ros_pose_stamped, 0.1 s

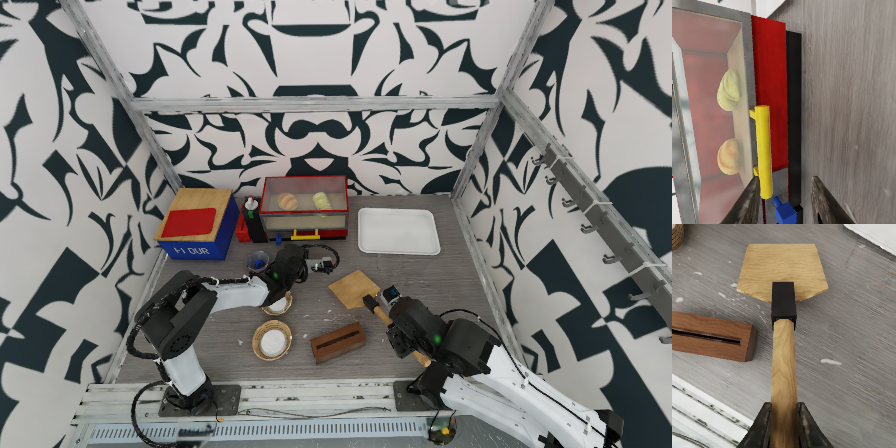R 128 -202 159, 47 24 -85, 49 -87 2, 19. L 406 44 94, 85 -25 -47, -48 2 -88, 36. Camera -120 -47 884, 63 -1 -78, -2 -100 0
right_pose: {position: {x: 0.1279, y: -0.2016, z: 0.1593}, orientation: {x: -0.930, y: -0.243, z: -0.270, w: 0.061}}
right_gripper: {position: 0.0187}
left_pose: {position: {x: 0.4058, y: 0.0439, z: 0.0938}, orientation: {x: -0.552, y: 0.657, z: -0.428, w: 0.284}}
left_gripper: {position: 0.0363}

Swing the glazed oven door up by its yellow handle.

right_pose: {position: {x: 0.1375, y: -0.2172, z: 0.1597}, orientation: {x: -0.933, y: -0.121, z: -0.338, w: -0.001}}
right_gripper: {position: 0.0000}
left_pose: {position: {x: 0.4280, y: 0.0578, z: 0.0937}, orientation: {x: -0.560, y: 0.567, z: -0.442, w: 0.412}}
left_gripper: {position: 0.0361}
